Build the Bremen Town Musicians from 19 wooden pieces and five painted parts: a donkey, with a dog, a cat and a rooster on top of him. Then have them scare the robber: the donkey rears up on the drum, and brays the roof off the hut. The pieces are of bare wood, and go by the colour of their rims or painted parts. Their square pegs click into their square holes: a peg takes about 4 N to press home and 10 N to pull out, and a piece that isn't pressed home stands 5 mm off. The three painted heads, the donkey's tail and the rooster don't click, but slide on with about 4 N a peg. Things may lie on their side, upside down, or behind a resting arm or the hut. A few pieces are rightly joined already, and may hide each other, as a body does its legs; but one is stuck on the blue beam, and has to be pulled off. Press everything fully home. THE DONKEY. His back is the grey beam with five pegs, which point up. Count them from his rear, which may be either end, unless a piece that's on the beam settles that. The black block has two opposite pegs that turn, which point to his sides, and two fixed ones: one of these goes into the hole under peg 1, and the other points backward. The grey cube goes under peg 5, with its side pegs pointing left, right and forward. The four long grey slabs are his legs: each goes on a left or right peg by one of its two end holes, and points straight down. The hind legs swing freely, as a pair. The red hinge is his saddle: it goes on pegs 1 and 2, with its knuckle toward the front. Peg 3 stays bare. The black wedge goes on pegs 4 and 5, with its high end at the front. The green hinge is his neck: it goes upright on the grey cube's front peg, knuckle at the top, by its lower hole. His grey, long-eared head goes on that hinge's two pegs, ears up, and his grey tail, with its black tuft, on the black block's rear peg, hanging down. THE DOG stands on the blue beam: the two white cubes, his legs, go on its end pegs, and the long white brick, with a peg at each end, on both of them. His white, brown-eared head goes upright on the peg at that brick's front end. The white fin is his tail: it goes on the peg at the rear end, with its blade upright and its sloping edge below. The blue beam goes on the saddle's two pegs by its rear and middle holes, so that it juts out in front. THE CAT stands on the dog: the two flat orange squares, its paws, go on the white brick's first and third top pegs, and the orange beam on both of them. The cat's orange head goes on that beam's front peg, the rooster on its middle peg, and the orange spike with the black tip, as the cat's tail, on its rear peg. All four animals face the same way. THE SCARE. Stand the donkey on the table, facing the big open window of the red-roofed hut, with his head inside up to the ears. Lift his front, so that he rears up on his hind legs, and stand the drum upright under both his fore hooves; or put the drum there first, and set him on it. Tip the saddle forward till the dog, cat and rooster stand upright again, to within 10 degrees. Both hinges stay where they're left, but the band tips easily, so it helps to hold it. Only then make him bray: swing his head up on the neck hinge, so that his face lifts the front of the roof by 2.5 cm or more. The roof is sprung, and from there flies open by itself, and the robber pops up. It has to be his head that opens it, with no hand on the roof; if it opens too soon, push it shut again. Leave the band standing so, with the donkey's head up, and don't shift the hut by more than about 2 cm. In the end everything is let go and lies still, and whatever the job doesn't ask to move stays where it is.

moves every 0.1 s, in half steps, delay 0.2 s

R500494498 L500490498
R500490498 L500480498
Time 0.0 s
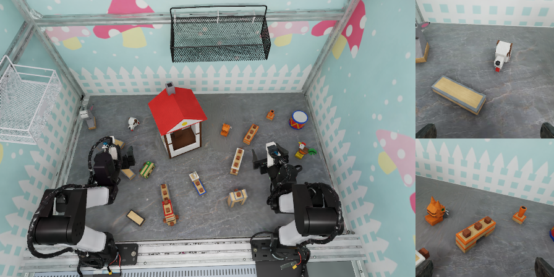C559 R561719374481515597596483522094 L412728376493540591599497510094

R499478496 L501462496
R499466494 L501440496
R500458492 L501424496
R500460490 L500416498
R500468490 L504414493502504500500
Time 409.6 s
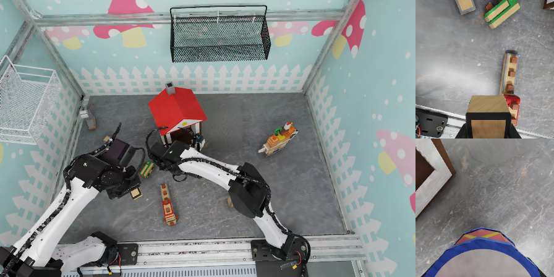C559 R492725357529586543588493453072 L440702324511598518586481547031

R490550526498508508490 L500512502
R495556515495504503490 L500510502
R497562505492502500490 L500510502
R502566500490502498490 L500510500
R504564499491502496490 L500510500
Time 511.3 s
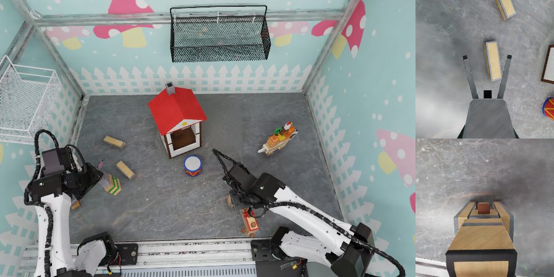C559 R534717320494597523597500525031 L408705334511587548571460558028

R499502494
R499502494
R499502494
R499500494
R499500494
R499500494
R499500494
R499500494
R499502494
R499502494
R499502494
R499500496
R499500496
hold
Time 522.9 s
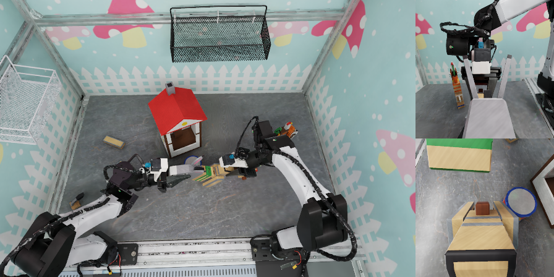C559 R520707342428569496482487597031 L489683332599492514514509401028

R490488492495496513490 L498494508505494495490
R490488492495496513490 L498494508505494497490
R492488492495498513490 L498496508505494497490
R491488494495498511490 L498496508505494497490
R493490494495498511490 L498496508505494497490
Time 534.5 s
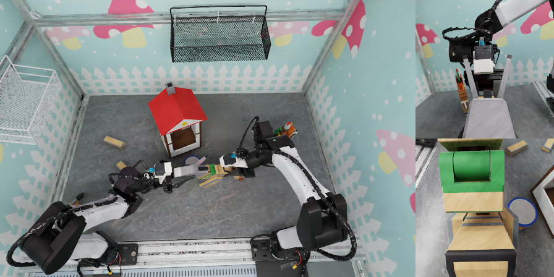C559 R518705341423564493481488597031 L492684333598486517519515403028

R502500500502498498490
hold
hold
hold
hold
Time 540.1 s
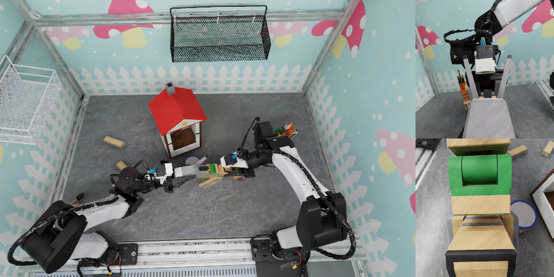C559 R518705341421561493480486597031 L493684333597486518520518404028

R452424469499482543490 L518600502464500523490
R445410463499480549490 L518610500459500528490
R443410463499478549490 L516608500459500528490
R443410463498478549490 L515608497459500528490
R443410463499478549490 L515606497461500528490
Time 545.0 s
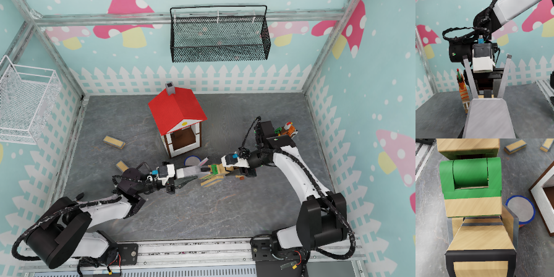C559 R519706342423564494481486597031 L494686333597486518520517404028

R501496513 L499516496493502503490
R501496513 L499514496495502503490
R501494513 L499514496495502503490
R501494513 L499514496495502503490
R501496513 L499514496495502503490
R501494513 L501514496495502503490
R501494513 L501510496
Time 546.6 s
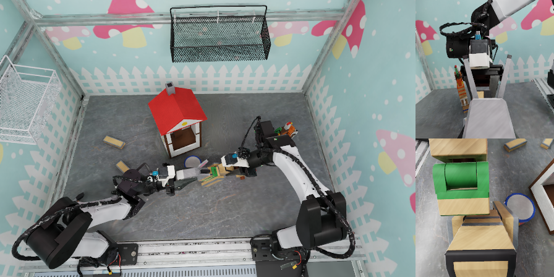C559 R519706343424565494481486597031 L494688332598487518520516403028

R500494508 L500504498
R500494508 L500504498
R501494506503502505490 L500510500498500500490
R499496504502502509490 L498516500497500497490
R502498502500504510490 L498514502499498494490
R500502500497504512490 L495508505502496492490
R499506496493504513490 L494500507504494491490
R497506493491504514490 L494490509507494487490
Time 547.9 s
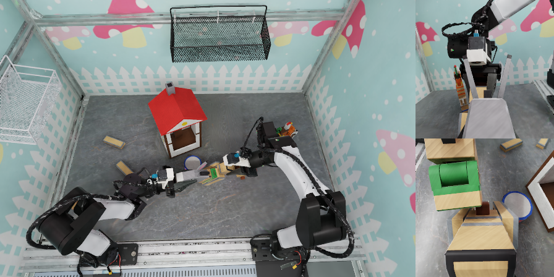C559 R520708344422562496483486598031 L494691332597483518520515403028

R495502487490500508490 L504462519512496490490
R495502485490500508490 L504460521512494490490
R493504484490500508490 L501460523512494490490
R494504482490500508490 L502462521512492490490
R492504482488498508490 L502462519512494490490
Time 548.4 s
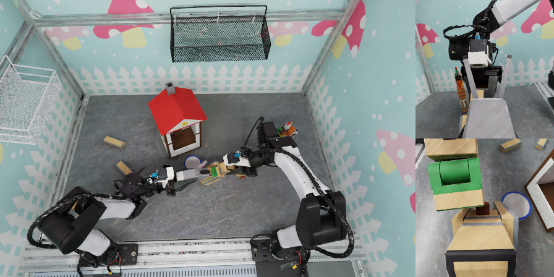C559 R520707344422562496484485598031 L494690332597482518520515403028

R492502482488498508490 L502466519512492490490
R492500482488498508490 L504468519510492490490
R492496482492496507490 L504468519510494494490
R492492482495494503490 L504468521507496497490
R489490483496494501490 L505470522504496499490
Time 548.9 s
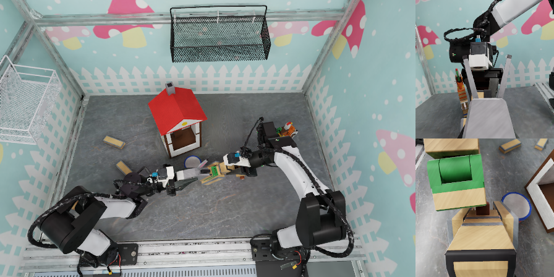C559 R520708344421561496484485598031 L494690333597481517520516403028

R489488485498492502490 L504472521504496501490
R489488485500492502490 L504474519504498501490
R487490485500490500490 L506478520503498503490
R487492485500492502490 L506488518502498502490
R487490487499492504490 L505494513500498502490
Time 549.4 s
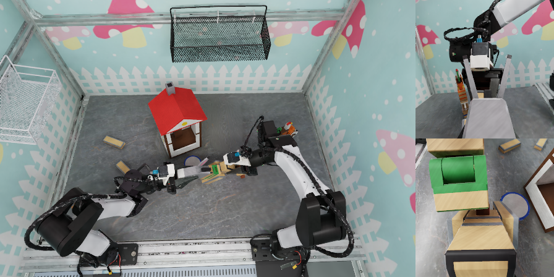C559 R521707344422562497483484597031 L495688334597483517519515403028

R487490485499494506490 L503494513
R485490486498494508490 L503494513
R485490486498494508490 L503494513
R485490484496494507490 L503494513
R485490484496494507490 L503494513
R485490484496494507490 L503494513
R485490484496494507490 L503494513
R485490484496494507490 L503494513
R485490484496494507490 L503494513
R487490485496496509490 L501502513500496502490
R487492487493498513490 L501510513497496503490
R488494487491498512490 L501510515498494502490
R489498485489500514490 L499508514498494502490
R491500486488502516490 L499508516500492500490
R493500484486502515490 L497506516500492500490
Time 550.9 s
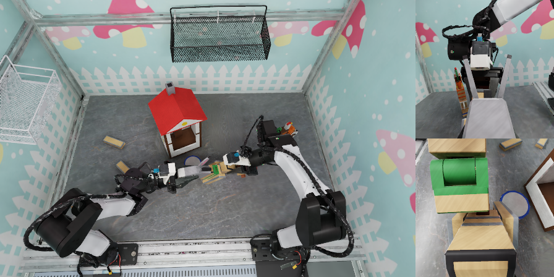C559 R521707345423564496482484597031 L495689334597484516519514403028

R491498484486502515490 L496496520504492499490
R492496482484502515490 L497486524507492495490
R490496479485500513490 L496484528507490495490
R491496477485500513490 L496482528507490495490
R489496475485498513490 L495480532507488495490
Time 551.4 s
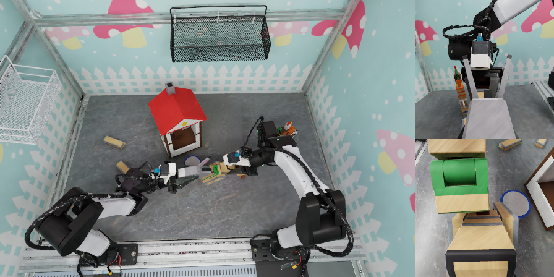C559 R521708345422563497484485598031 L495689335597485516519513403028

R490496473485498513490 L494478536510488494490
R490498473483498513490 L494476538510486494490
R490498471483498513490 L491476539510486494490
R489498467481498512490 L491474543510484494490
R489498465481498512490 L488472546510482492490
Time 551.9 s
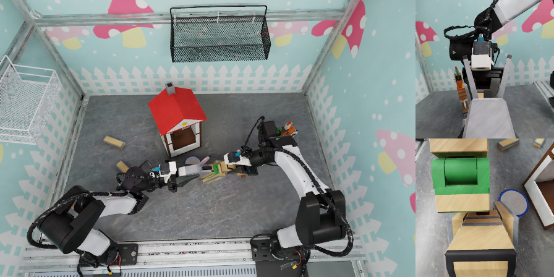C559 R521708345422563497484484598031 L495689336597484516518514403028

R489500465481496512490 L491470541512482492490
R490500463481496510490 L492470537512482492490
R489502465481496510490 L495466532512484492490
R491504467482496508490 L497464530512484490490
R490506469484496509490 L500460527512486490490
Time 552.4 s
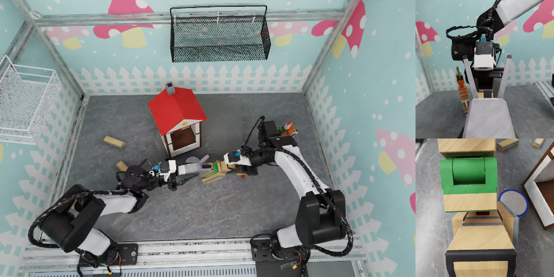C559 R521708345422562498485485598031 L495689337597484516519514403028

R490506469484496507490 L501456523515488489490
R490508471484498507490 L502450521517488487490
R491508474484498507490 L502446519519490488490
R492508472484496507490 L500448518519488488490
R492508472485496505490 L500450518519488488490
R490504471489494502490 L500456516517490489490
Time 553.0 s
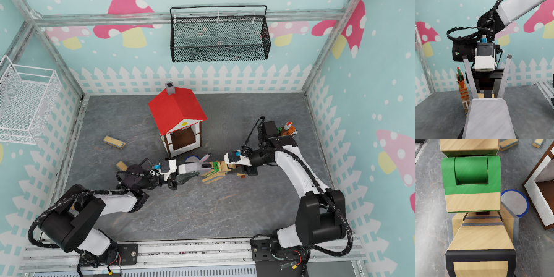C559 R521708345421562497485485598031 L495688337597484517519514403028

R490500473492490498490 L503460515516492491490
R489496475495488497490 L505462515514494493490
R489494477495486495490 L504466517513494495490
R487494475497486495490 L505468515511494494490
R485494474497484495490 L503468513511494494490
R485494476497486497490 L504472511511496496490
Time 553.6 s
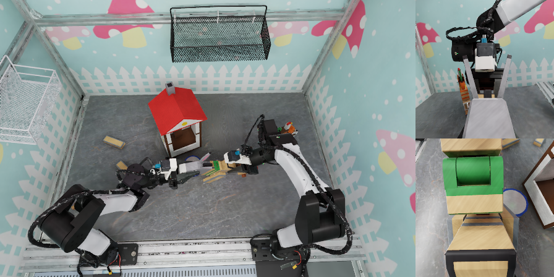C559 R522707346424564497483485597031 L496688338597484517519515403028

R486494479496488501490 L504476509509498498490
R486496479497492503490 L505482507507498497490
R486494481499494506490 L503488505504498499490
R485492482499494506490 L501490506
R486494481499494506490 L501490506
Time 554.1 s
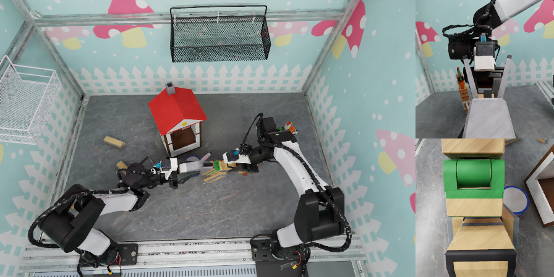C559 R522707346426567496481484597031 L496688338597485516518514403028

R486494481497494505490 L503490507
R486494481497494505490 L501488506
R486494481497494505490 L501488506
R486494481497494505490 L501488506
R486494481497494505490 L501490506
R486494481497494505490 L503490507
R486494481497494505490 L501490506
R490500481492498507490 L498494508502496498490
R496506483490502508490 L498500508502494498490
R500512482486504507490 L496498509505492497490
R504518482482508506490 L494492509508490493490
R504514482485508505490 L495480515512488492490
R504510482485506505490 L493468523515486489490
R504508480485504505490 L490464526517486489490
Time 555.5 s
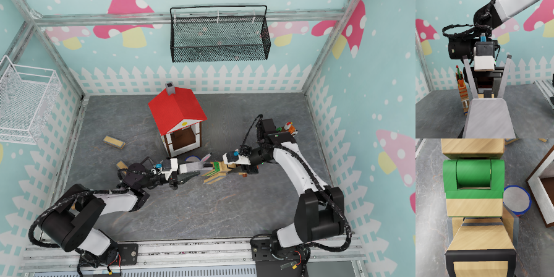C559 R522709346425566495482486597031 L496689338598486516518513403028

R504508480485504503490 L487462530517484487490
R505510477483504502490 L486458534519482488490
R506512475481504502490 L488456534519482488490
R506512475481502502490 L488456534519482488490
R505512477483502502490 L489456530519484488490
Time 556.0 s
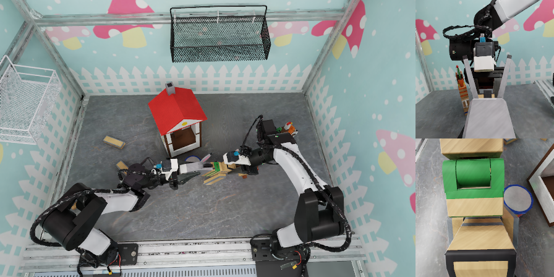C559 R522709345424565495483488598031 L496689338597485516519514403028

R509516479484502499490 L489458530519484488490
R509518479484502499490 L487458530519482488490
R510514482487500493490 L492464529514486491490
R509510486492496490490 L494470525512488492490
R508506490496494489490 L495472523510490494490
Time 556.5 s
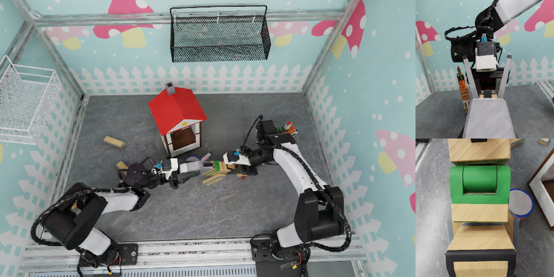C559 R521708345423563494483489598031 L496689338597485517519514403028

R508504493501492488490 L498476520507494495490
R508508493500494490490 L499480516507494497490
R507510495500496492490 L499484512505496497490
R509510496499500494490 L500486508505498497490
R508510500499500494490 L500488502505500497490
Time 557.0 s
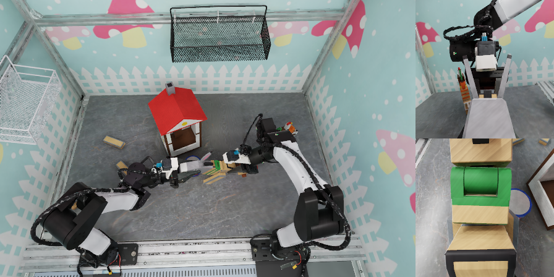C559 R521707345424565494481487597031 L497688339597484516519515403028

R509510498499500494490 L499486504
R509510498499500494490 L499486506505498497490
R509510498499500494490 L498486508505498497490
R509510498499500494490 L498486508505498497490
R509510498499500494490 L498486508505498497490
R509510498499500494490 L498486508505498497490
R508508500499502494490 L498486508507498497490
R509508498499502494490 L499486506507498497490
R507508497497502493490 L499486504507498497490
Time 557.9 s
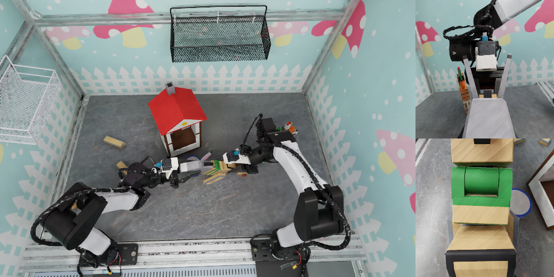C559 R521707345424565494480486597031 L497688339597485516519514403028

R507508497 L499486504507498497490
R507508497 L499486504507498497490
R507508497 L499486504507498497490
R507508497 L499486504507498497490
R507508497 L499486504507498497490
R507506497 L497486503507498495490
R507506497 L497484503507498495490
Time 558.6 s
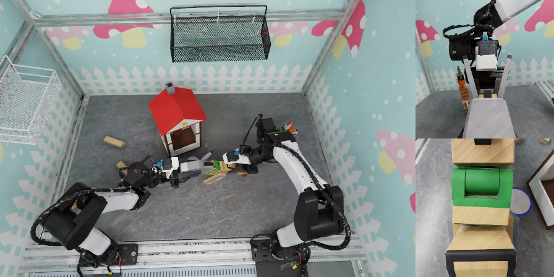C559 R521708346425566494480486597031 L497689339598485516518514403028

R506506499 L497484503507498495490
R506506499 L497484503507498495490
R506506499 L497484503507498495490
R506506499 L497484503507498495490
R506506499 L497484503507498495490
R504506499 L497484503507498495490
R504504499 L497484503507498495490
R504504499 L498484502507498495490
R504504499 L498484502507498495490
R504504499 L498486500507498495490
R504504499 L498486500507498495490
R495494497501502504490 L503506495500498502490
R487482495502504509490 L508528490492498508490
R477472493502502517490 L514538493487500512490
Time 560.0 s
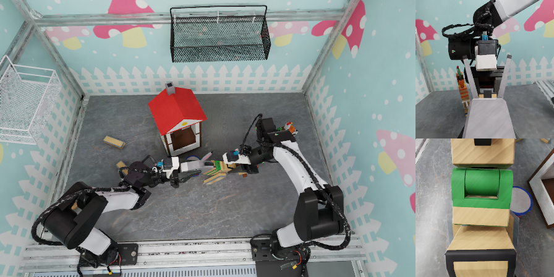C559 R522708346425566494480487597031 L497689339598485516518514403028

R470460487503498523490 L517548498485500513490
R460450485504492529490 L519564498478500518490
R453438480504488538490 L521578498473502521490
R453436480506488538490 L519582498471502522490
R451432479506488540490 L519586498471502522490
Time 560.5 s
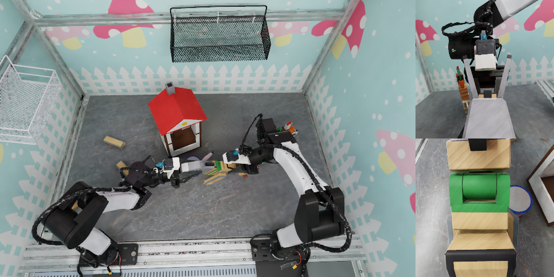C559 R522708345426567495482488598031 L498689339598485516518514403028

R450430477505486542490 L516590493468502524490
R448428474505486542490 L516592493468502526490
R447424472505486544490 L516598491463502527490
R445422472505484544490 L516604491461502528490
R447424470503484544490 L516606491461502530490
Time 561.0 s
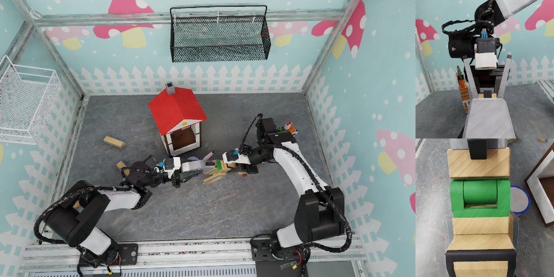C559 R522707346425566496482486597031 L498689339598485516518514403028

R447424470503486544490 L516608491461502530490
R447424472505486544490 L516608491461502530490
R447424472505486544490 L516608491461502530490
R445422470502484546490 L516608491461502530490
R444420467502484546490 L516608491461504530490
R443420469502484546490 L516604491463502529490
R445420470504484546490 L516598491463502527490
R456438476502488537490 L514580493471502522490
R463450482504492529490 L511564494478500518490
R470460485503494523490 L511552496482500515490
R470462485503494523490 L511550496482500515490
R476470487502496519490 L509542496485500513490
R482476490501496515490 L507536495488500510490
R486480491501498513490 L505530495490498508490
R489484494502498511490 L505524495490498506490
R493488496501500506490 L503520495492498507490
R497494497 L501514494495498505490
R500498498502502502490 L501508496497498503490
L499508494
L499508494
L501508494
L501508494
L501508496
L499508496
L499508496
L501508496
L501508496
L499508496
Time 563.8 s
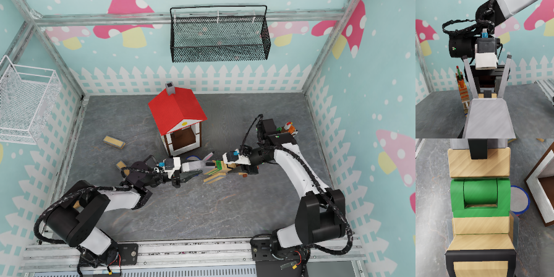C559 R522707346425566497483486598031 L498689339598485516518515403028

L499508496
L499508496
L501508496
L499508496
L498508498
L498508498
L500508498
L500508498
L500508498
L498508498
L500508498
L498510498
L500510498
L500510498
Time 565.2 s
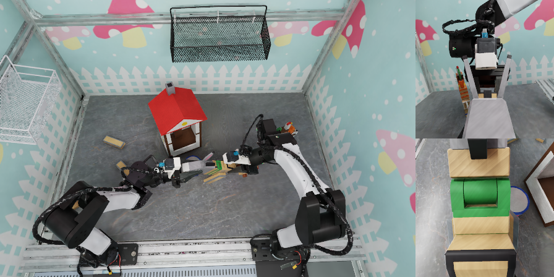C559 R522707346425566497483486598031 L498689339598486516518515403028

L498510498
L498510498
L498510498496498501519
L498510498496498501519
L498510498496498501517
L499510494
R501502504 L500510492
R502502502 L500510492
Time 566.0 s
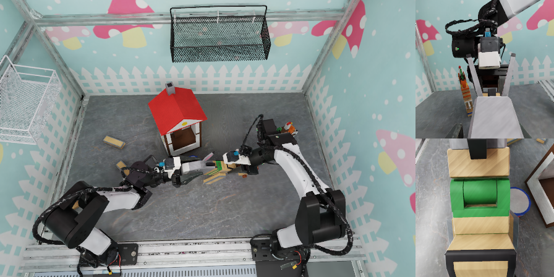C559 R521707345424565496483486598031 L498689340597485517520515403045

R502502502 L500510492
L490512490
L480512489
L464510488497502503500
L452504487
L436504484
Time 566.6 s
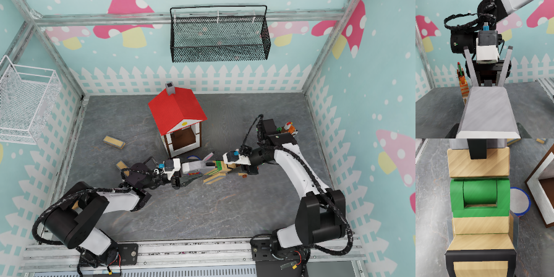C559 R521707345424565496483486598031 L497691339597487518520513403046

L431510481499504504500
L427512476499506504500
L428508474499508504500
R503502497499500496490 L437514498485500503500
R506502491 L446520523471492502500
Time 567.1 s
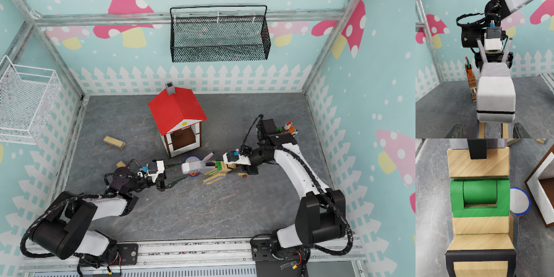C559 R521707345424565496483486598031 L481692338597488523524515404046

R509504486499502494490 L456526542461484502500
R512504482500502492490 L460534553452478502500
R515502479500502492490 L460538559449474501500
R516500483500502490490 L461538567447470501500
R516502483500502490490 L457538573447466501500
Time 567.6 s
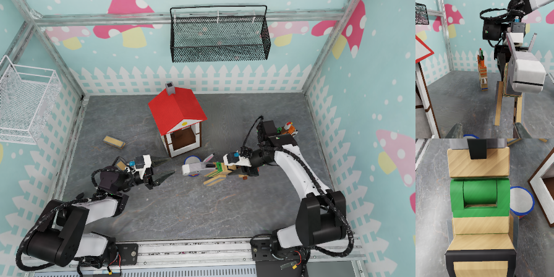C559 R522707343425566495483488598031 L472695344593493535535499406046

R516504481501502488490 L455538574449466499500
R516506481501502488490 L452540569449464499505
R516504481501502488490 L451542567449464499505
R516506483500502490490 L450544561449464499500
R516506483500502490490 L448542558451462499500
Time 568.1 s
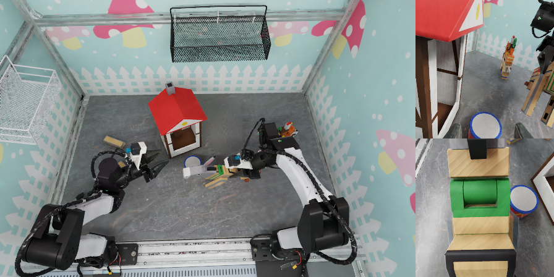C559 R523707340426567496483488598031 L464701355585505553553477418049

R516506483501502488490 L445542554451462499500
R516506483501500488490 L444544549452462502500
R516506483501500488490 L441544544452462502500
R516508483500502490490 L442544541452462502500
R516508483500502490490 L439546534452462502505
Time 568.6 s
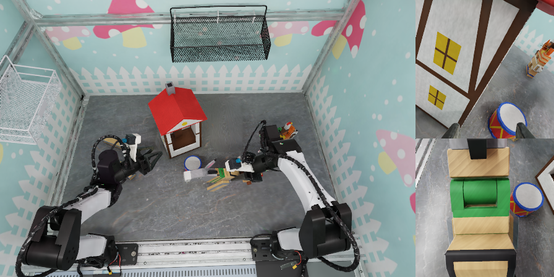C559 R524707338428569496483489598031 L454710366569525568571457444050

R516506483500502490490 L440546530452462502505
R514504485500502490490 L438550523452460502500
R514506483501500488490 L439552517452460504500
R514508481501500488490 L438554513450460503500
R516508481499502487490 L439556509450460505500
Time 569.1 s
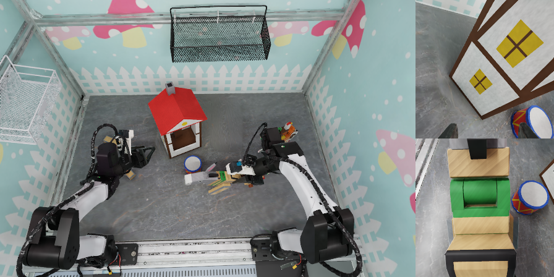C559 R525707335429570496483489598031 L445716370553543573581450471055

R517508479498502489490 L438556503450460505500
R514508481498502489490 L437558497450460505500
R515508479498502489490 L437556490447460507505
R515508479498502489490 L437554486447460507505
R515508477496502489490 L441550481449460507500
